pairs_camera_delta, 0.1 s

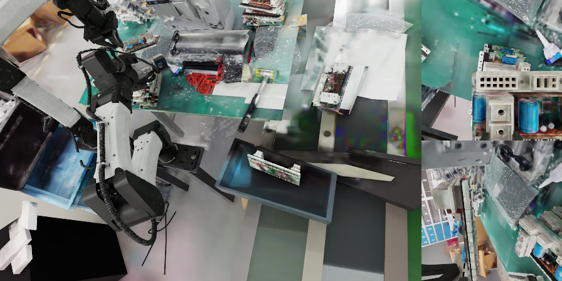R -225 -238 754, 5 -63 78, 33 75 58, 41. L -295 -304 780, 31 32 90, 94 -24 -24, 15. Camera 668, -32 -38 -87

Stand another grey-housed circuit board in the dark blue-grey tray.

R: position x=-11 y=-18 z=-4 rotation rx=+5.2 ry=-1.3 rz=-1.9 grip=+1 | L: position x=-2 y=+0 z=+0 rotation rx=+0.2 ry=-0.4 rz=+0.0 grip=-15
